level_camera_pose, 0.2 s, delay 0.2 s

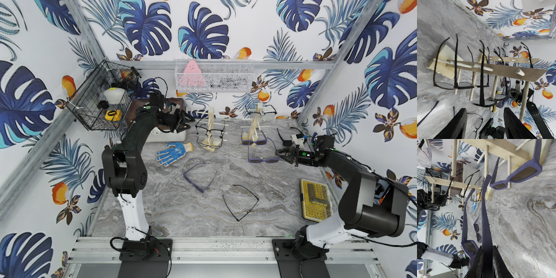R 333 631 421, -80 39 46, 46 89 5, 12. L -86 561 547, 80 51 31, 51 -86 9, 47. Camera 794, 0 78 62, 100 0 0
R583658355420539546546589505012 L479640387580551531551414509047

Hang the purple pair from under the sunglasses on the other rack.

R583657371420539545543590499000 L479640387580551531551415509047
